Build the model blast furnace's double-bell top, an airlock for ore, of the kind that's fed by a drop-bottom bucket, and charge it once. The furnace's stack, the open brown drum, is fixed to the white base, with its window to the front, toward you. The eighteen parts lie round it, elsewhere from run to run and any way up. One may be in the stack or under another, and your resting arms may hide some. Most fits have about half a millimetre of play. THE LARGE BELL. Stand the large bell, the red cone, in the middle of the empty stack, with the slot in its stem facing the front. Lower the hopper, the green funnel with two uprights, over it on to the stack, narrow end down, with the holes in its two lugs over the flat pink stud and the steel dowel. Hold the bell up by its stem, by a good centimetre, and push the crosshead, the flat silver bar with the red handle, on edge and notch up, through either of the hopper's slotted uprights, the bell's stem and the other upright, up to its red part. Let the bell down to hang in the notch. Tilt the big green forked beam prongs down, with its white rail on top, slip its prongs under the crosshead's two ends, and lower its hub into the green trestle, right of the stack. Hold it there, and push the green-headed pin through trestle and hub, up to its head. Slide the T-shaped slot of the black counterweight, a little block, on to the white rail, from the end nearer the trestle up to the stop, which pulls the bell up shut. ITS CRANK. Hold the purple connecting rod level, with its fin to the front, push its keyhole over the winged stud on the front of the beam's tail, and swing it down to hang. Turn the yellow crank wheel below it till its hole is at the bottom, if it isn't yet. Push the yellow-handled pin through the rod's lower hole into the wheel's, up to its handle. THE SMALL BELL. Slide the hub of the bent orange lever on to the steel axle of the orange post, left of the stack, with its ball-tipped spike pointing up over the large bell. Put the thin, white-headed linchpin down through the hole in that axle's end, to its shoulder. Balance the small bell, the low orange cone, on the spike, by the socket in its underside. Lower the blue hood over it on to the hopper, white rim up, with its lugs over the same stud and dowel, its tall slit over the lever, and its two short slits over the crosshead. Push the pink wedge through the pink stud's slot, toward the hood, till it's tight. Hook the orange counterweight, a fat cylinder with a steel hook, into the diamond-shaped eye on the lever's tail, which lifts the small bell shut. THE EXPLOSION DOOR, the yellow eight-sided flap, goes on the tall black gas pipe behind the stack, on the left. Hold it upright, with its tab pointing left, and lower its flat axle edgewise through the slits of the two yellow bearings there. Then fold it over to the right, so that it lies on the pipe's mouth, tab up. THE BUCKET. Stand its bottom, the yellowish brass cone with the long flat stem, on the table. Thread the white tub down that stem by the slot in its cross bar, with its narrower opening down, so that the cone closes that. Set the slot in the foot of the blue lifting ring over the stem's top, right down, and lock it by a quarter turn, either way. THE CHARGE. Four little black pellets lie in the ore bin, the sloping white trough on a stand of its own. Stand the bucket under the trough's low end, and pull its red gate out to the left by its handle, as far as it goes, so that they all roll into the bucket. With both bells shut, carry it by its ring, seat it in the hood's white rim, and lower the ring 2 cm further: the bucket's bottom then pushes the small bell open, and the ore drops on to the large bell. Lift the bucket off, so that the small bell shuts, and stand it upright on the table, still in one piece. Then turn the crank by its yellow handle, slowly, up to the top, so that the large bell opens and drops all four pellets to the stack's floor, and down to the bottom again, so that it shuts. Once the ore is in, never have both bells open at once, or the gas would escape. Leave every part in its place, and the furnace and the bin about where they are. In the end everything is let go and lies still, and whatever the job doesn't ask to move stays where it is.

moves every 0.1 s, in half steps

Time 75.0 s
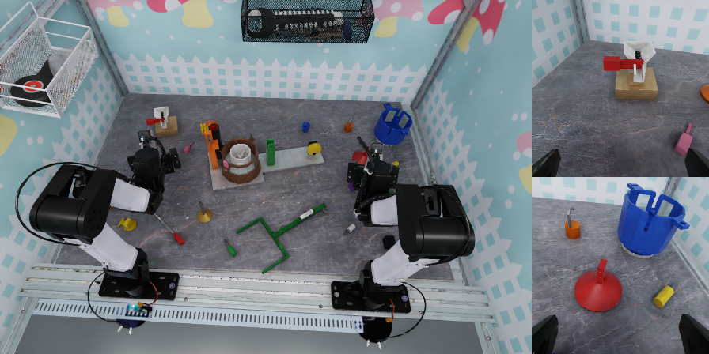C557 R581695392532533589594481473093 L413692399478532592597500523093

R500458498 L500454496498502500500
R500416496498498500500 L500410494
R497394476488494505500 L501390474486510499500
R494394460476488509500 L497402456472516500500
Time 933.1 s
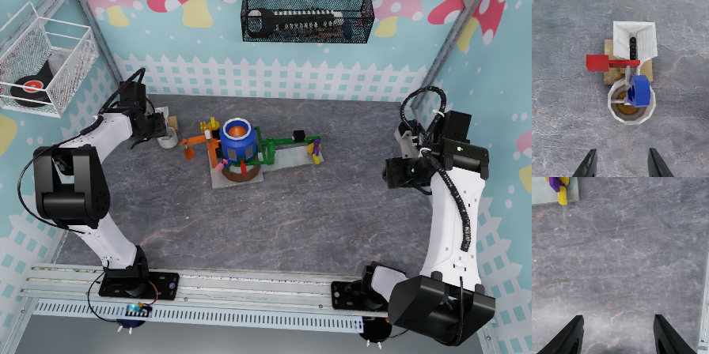C557 R576659355497586550600499508054 L412684411493578562598492520038

L491442525573504482500
L491446527569502474500
L492448529564500466500
L492450531560496459500
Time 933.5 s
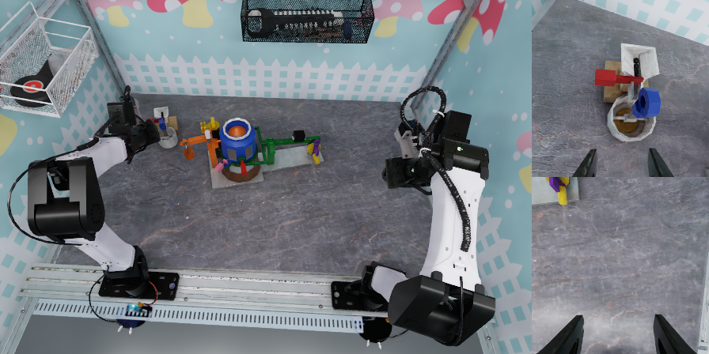C557 R576659355497586550600499508054 L408685412499562579595477519038

L494450528556496455500
L496452528551496451500
L495462526547496449500
L495474524541496448500
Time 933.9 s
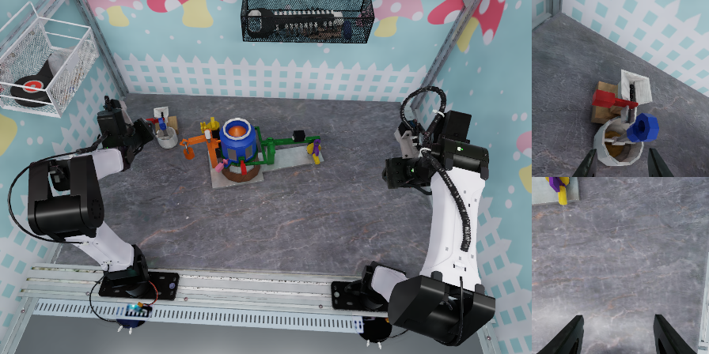C557 R576659355497586550600499508054 L406684415506546589587454518038

L495482518537496446500
L495482516537496446500
L493478516537496446500
L493478516537498446500
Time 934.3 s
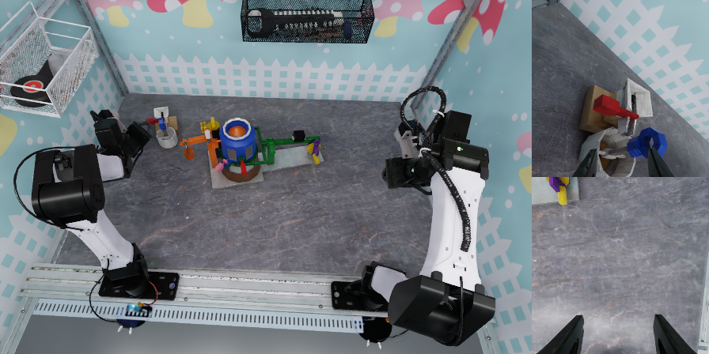C557 R576659355497586550600499508054 L404688418510534593570431518038

L493478514535500446500
L495480512533502446500
L497482510531504446500
L498486508529508444500
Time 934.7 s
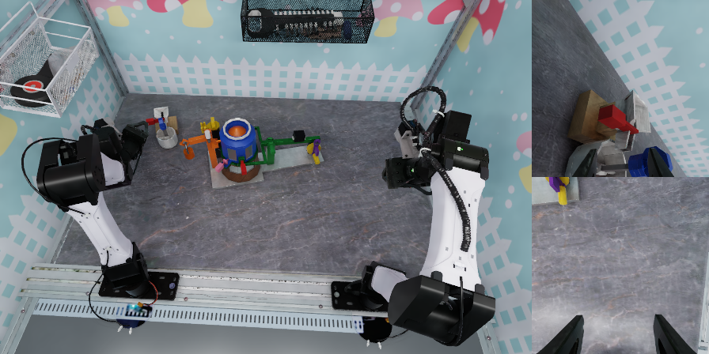C557 R576659355497586550600499508054 L401692421514522596549414513038

L500488508525510444500
L502488508523512447500
L505482510521514451500
L505468510522514467500
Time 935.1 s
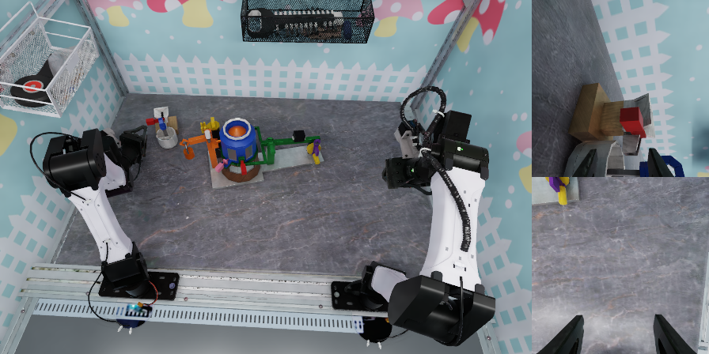C557 R576659355497586550600499508054 L401698422520515597524403510038

L504464508520514471500
L504468506519512475500
L506476504517512477500
L504484502513512479500
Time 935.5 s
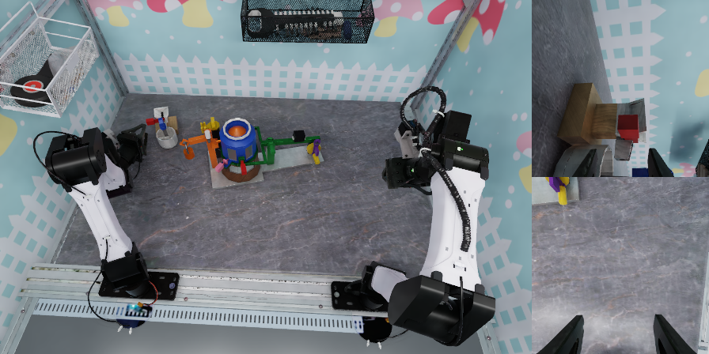C557 R576659355497586550600499508054 L401698424525509597511401506038

L504484502513512479500
L504478502513510485500
L504480500513510485500
L506480498513508487500
